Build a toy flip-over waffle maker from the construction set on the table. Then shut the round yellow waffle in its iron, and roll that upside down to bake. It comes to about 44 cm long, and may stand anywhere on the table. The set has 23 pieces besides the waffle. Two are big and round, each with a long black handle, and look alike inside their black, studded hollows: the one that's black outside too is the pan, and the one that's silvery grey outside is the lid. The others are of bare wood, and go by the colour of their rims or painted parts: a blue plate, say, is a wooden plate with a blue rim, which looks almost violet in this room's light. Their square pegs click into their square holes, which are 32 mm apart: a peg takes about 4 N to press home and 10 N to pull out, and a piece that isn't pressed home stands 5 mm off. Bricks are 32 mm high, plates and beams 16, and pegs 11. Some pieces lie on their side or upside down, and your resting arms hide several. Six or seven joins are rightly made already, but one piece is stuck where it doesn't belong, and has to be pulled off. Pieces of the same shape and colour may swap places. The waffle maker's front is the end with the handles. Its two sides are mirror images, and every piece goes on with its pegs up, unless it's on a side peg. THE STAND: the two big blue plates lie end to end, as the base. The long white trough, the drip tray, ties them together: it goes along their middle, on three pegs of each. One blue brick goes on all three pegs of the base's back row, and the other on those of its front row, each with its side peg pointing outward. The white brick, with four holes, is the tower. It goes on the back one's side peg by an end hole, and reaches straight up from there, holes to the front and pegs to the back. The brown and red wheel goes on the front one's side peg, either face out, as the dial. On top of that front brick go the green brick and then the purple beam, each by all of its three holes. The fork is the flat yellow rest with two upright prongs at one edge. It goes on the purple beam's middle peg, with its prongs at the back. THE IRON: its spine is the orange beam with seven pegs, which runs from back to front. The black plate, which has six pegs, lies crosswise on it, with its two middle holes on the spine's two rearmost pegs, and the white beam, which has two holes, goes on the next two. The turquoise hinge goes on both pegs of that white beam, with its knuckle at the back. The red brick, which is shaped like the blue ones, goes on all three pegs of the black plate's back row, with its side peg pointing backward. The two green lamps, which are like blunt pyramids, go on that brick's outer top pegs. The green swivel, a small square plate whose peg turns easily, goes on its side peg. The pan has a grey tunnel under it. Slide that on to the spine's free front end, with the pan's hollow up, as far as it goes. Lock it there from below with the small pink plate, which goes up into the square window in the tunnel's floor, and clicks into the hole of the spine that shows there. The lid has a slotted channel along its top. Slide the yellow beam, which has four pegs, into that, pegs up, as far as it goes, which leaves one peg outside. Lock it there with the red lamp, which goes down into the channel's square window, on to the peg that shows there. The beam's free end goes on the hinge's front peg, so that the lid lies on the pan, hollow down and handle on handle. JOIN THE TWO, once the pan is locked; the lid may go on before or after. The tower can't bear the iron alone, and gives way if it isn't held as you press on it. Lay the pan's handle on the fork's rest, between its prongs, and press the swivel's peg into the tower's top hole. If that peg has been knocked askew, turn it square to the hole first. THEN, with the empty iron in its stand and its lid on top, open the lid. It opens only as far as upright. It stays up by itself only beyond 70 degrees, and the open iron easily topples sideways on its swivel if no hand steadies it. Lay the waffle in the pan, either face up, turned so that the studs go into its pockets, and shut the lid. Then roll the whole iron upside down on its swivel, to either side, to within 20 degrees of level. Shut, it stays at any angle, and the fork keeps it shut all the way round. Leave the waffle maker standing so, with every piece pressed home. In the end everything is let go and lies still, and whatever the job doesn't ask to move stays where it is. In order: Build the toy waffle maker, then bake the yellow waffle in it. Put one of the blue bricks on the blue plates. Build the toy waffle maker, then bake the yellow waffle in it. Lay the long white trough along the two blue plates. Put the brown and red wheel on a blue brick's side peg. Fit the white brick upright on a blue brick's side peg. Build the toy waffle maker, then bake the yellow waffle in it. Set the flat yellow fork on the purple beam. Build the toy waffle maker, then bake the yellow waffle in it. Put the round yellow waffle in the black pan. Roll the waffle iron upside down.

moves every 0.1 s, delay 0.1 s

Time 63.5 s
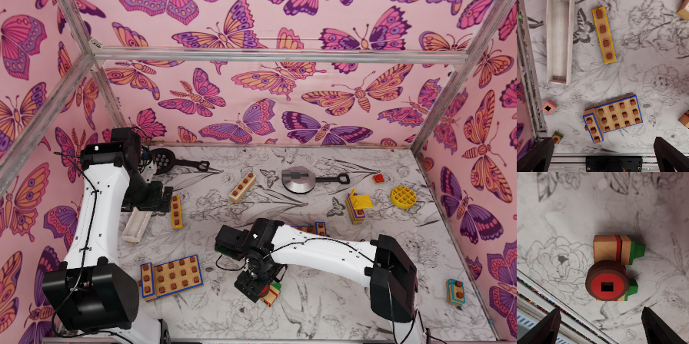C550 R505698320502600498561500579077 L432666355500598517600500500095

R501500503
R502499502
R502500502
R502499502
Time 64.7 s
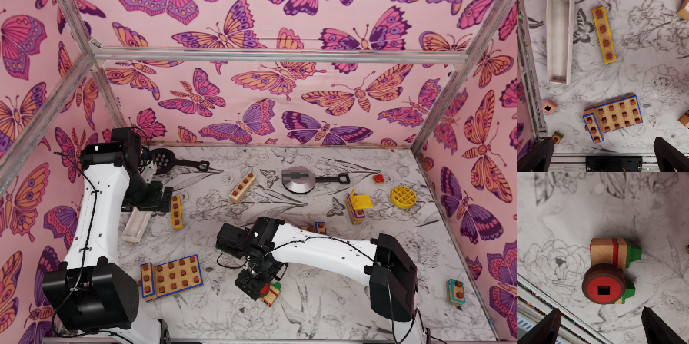C550 R505698321502600499561500579077 L432666355500598517600500500095

R500499498
R500499498
R500498499
R500498499
R499498499
R499498499
R499498499
R499498499
R499498499
R499498499
R499506501501499500500
R499515502
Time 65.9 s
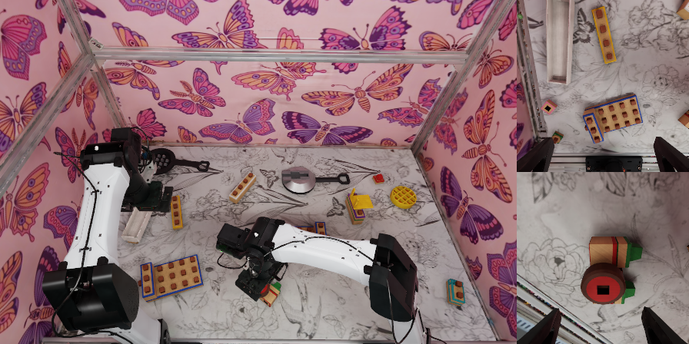C550 R506699321502600498561500579077 L432666355500598517600500500095

R500522503
R498525503
R496522502
R495520503
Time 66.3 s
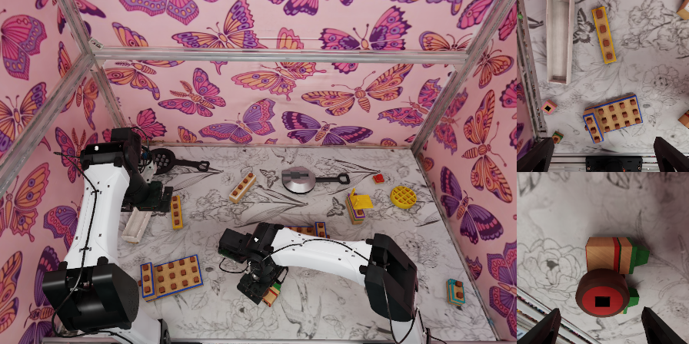C550 R506704320503600498560500580077 L432666355500598517600500500095

R496516503
R497513503
R497509502
R498507502
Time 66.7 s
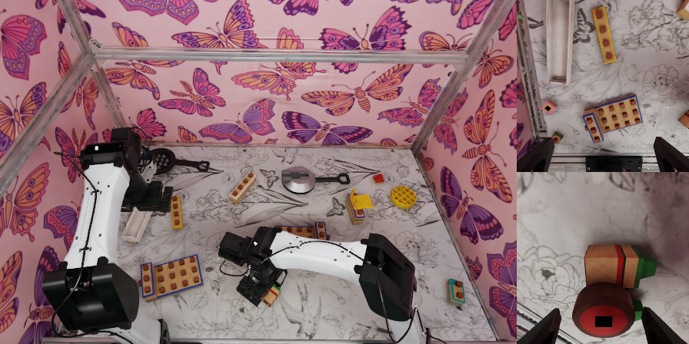C550 R506708321502600498560500580077 L432666355500598517600500500095

R499506502
R500506501
R501506501
R501505501
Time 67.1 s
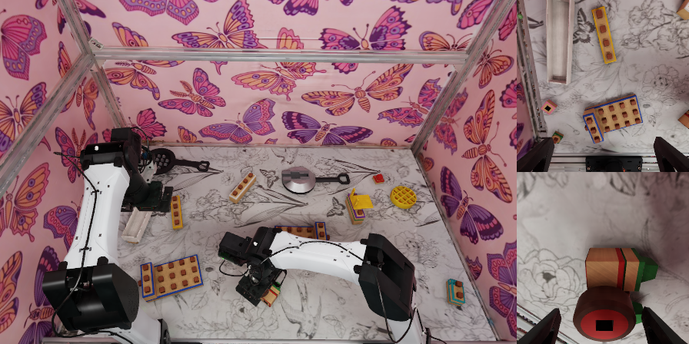C550 R505708321501600499560500580077 L432666355500598517600500500095

R501505501
R501505501
R501505501
R501505501
R501505501
R501505501
R501503501
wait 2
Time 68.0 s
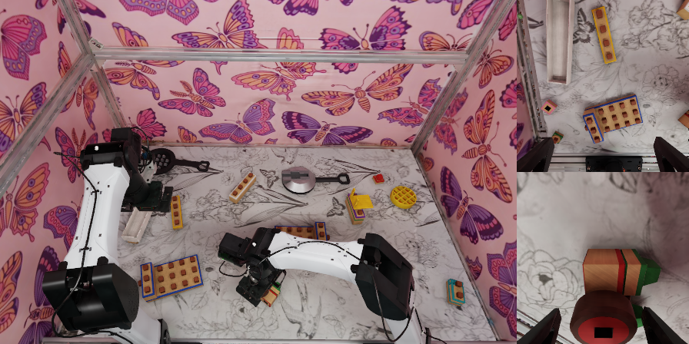C550 R505710321502600498560500580077 L432666355500598517600500500095

hold
R500500500500500500460
R500500500500500500460
R500500500500500500478
R500500500500500500486
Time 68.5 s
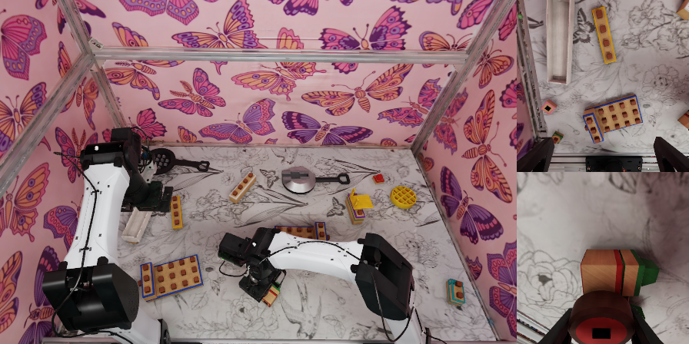C550 R505710321502600498560500580051 L432666355500598517600500500095

R500500500500500500486
R500500500500500500486
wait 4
R500490500 L506496514506502498500
R500479500 L511491528512505496500
R498470504498507504490 L521491546521510493495
R494462508497513510490 L529491562529515491495
R491462514494523516490 L536492567534519490500
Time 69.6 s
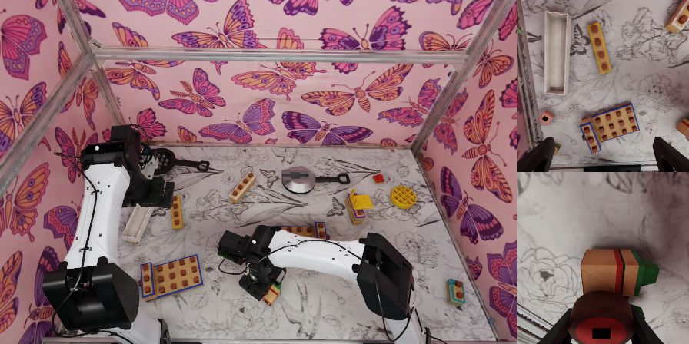C550 R506707322502600498562500578051 L435665362504596527600497496092

R488459516492529522490 L540493565535521490500
R484455518490533527490 L541485559537522490500
R482455518489534529490 L542476556540522491500
R482455518487534530490 L543469549541523492500
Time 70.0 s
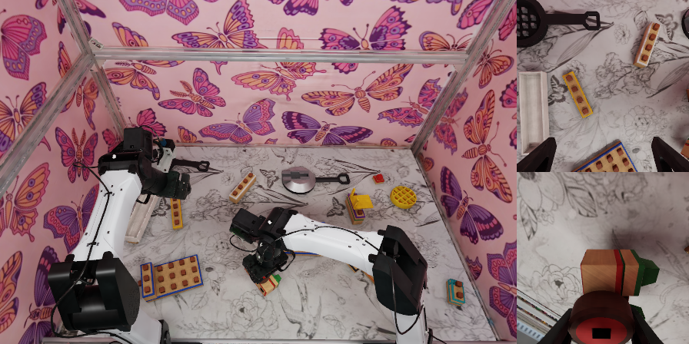C550 R506700328485599492580516558051 L445669377520586547597490478091

R481454519486533531490 L545466543542524492500
R482449520485532533490 L546464535542525493500
R483444522484531534490 L546462528542525494500
R486438523484529535490 L545459518542526495500
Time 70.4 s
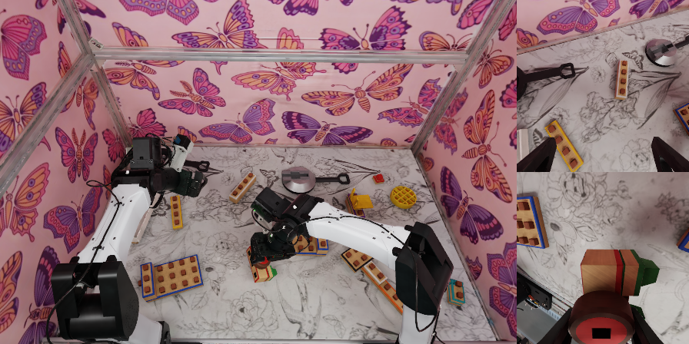C550 R505693335460591490588542523051 L457668387538566565589491456091

R488434523484527536490 L545456511543526495500
R494428522483525538490 L544455501543526496500
R498423521482523539490 L545454493544526497500
R505417519481520541490 L544454484544526498500
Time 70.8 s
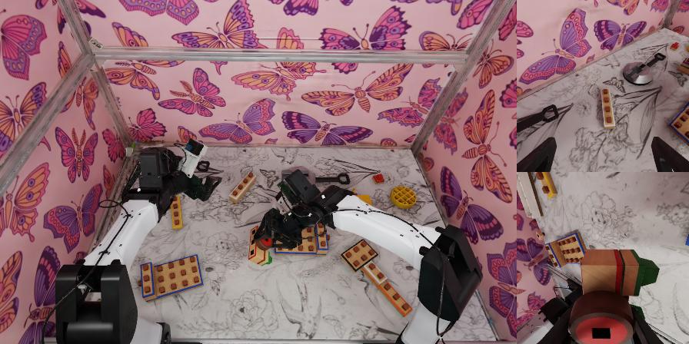C550 R507681344434575493575565486051 L469665389556543571577503437091

R511412516481517542490 L542455477544526498500
R515416509483512539490 L539457468545526499500
R516419503486507536490 L538459461545526500500
R512431497490502530490 L536462451545526501500
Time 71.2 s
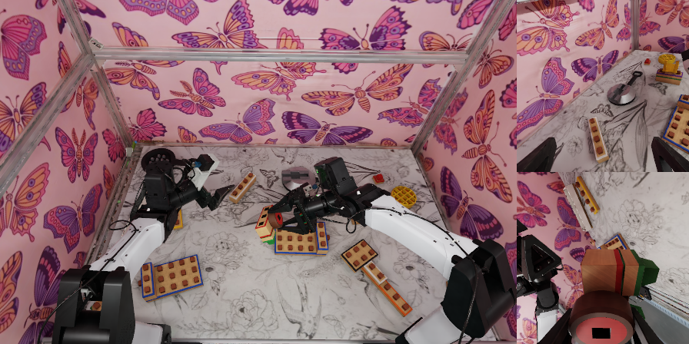C550 R514665352413549501543579456051 L480660383573519566562522425091

R509441492494499524490 L534463445546526501500
R503454491498497517490 L530468438546525501500
R499463491502496513490 L527472433546525502500
R497470492504496510490 L524477426546524502500
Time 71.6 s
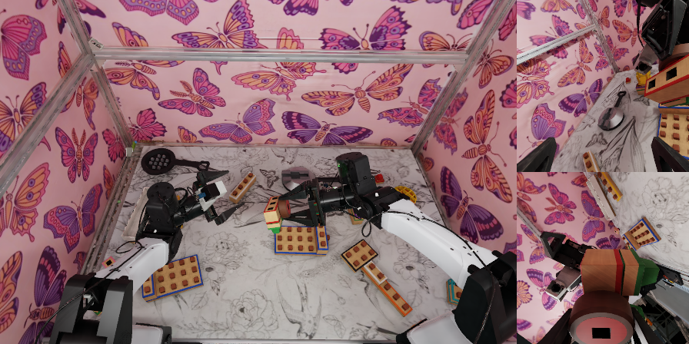C550 R517656352406533501527579445051 L490657368587500550544548424091

R498473492506496508490 L522480421547524503500
R498474493506496507490 L522483431542520502500
R499474493507497507490 L523484445536516502500
R499475493507497506490 L522485467526510501500
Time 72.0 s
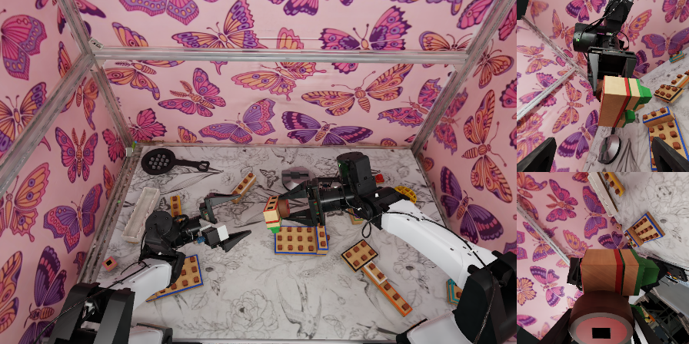C550 R517655352405531500525579444051 L497654347596488526526573437091

R498475494507497506490 L520487483517505500500
R499475494507497506490 L513491493510501499500
R499475494507497506490 L506492499507499499500
R499475494507497506490 L501492502505497499500
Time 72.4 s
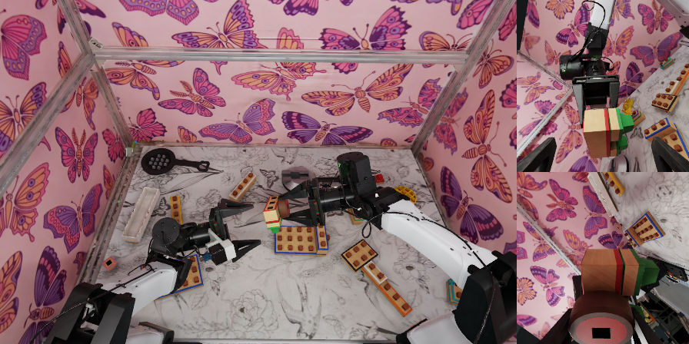C550 R517655352405531500525579444051 L503652340598486516521582446091

R499475494507497506490 L501493502504498499500
R499475494507497506490 L501492502503498499500
R499476495507497506490 L501492502503498499500
R499479496506498505490 L500492501503499498500
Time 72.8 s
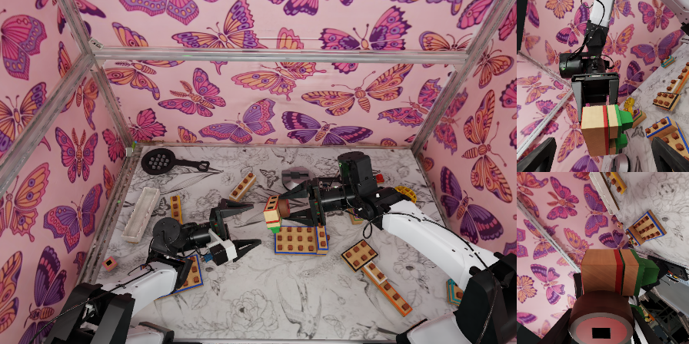C550 R517654351404530500525579444051 L503653341598486517521582447091

R499480497506498505490 L501491501504499498500
R499480497506498505490 L501491501504499498500
R499480497506498505490 L501492501503499498500
R499481496506498505490 L501492501503499498500
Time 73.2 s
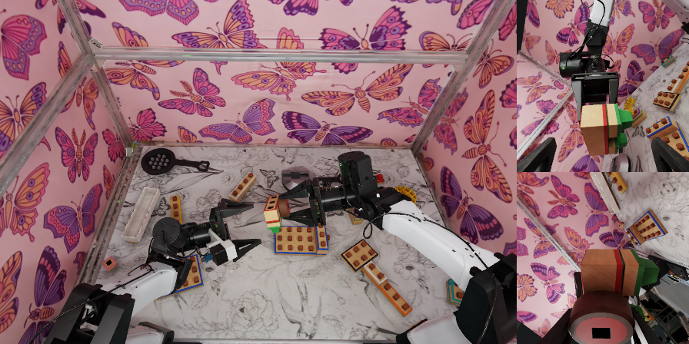C550 R517653351404529499525580445051 L503652341598486517521583448091

R499481496505498504490 L501492501503499498500
R499481496505498504490 L501492501503499498500
R499482496505498504490 L501492501503499499500
R499482497505498504490 L501493501
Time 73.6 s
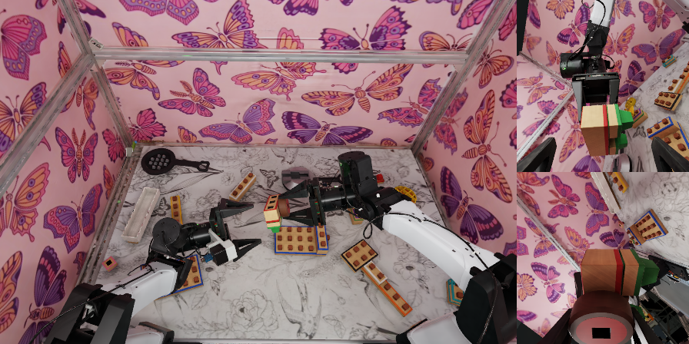C550 R517653351404529499524580445051 L503652341597485517522583449091

R499482497505498504490 L501494501
R499482497505498504490 L501493501
R499482497505498504490 L500493501
R499482497505498504490 L500493501
R499482497505499504490 L500493501
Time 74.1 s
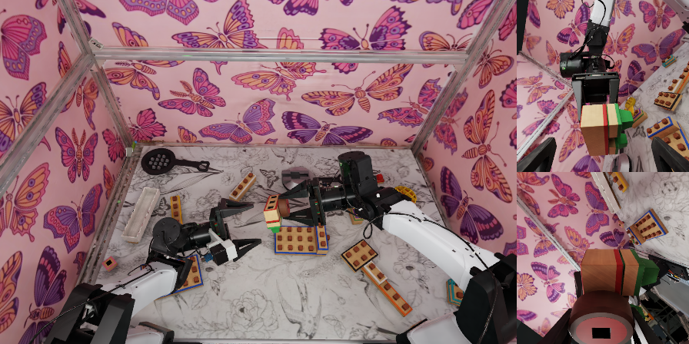C550 R517653351404529499524580445051 L503652341597485517521583448091

R499484498505499504490 L501493501
R499488500504499503490 L501493501
R499493501 L500494500
R499496501 L500495500
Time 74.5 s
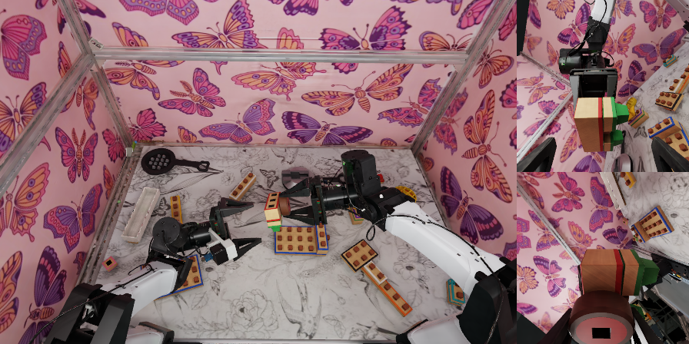C550 R517650350403526499523583448051 L503652341597485517522583449091

R499496502 L500495500
R499496502 L500495500
R499496502 L500495500
R499496502 L500495500
R499496502 L500496500
R499497502 L501497500
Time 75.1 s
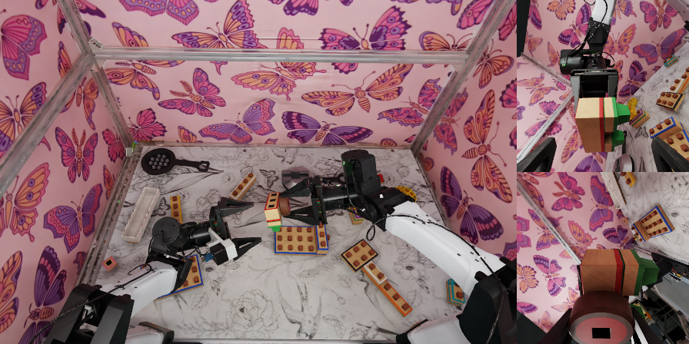C550 R517649350403526499523583449051 L503651341597485517522584450091

R499498501
R499498502
R499498502
R500498502
R500498502
R499498501
R499498501
R499498501
R500498502
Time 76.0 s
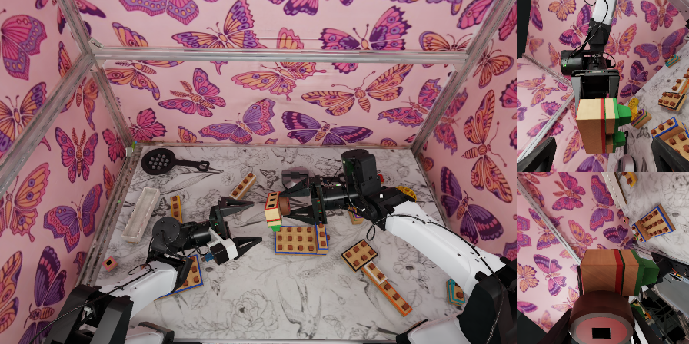C550 R517649350403525499523583449051 L503650341597484517522584450091

R499498502
R499498502
R499498501
R499498502
R499498502
R500498502
R500498502
R500498502
R499498501
R499498501
R499498501
R500498502
R499498502
R499499501
R499499501
hold
L510499504499500498500
L521498508497501497500
L526498510497501498500
L524498511497499498500
L518498510498497499500
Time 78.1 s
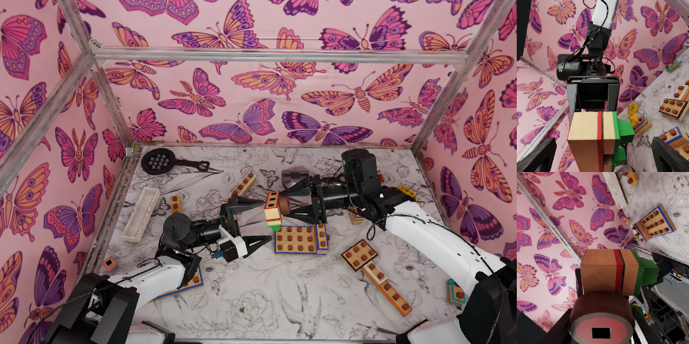C550 R517649350403525499522583449051 L510649342597482514522583449091

L515502509498497500500
L510505509498497501500
L508506509498498501500
L505507507498498501500
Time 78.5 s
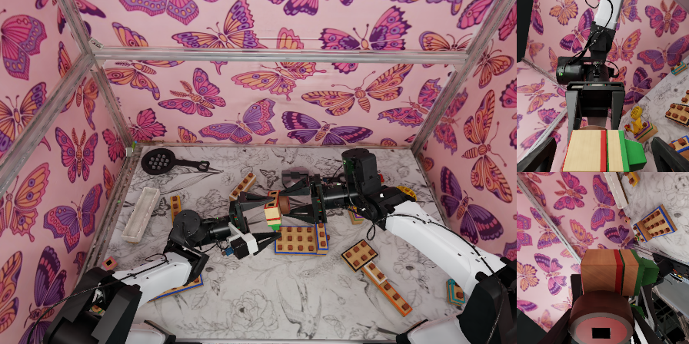C550 R517648350403525499522584450051 L515647343597481515524583450091

L503506506
L501506504
L501506504
L501506503
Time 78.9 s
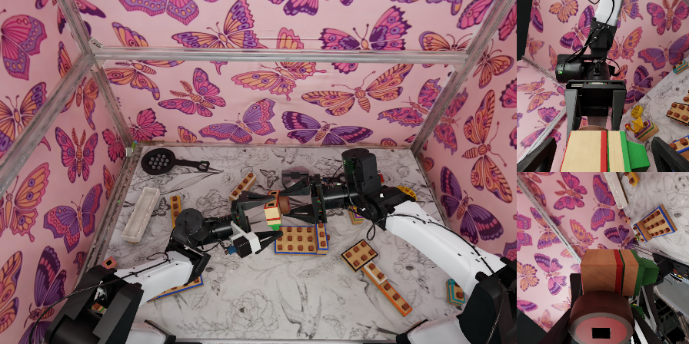C550 R517648350403525499522584450051 L515647344597481516524583449091

L501506503
L501506503
L501506503
L501506503
L501506503
L501505502
L500502501
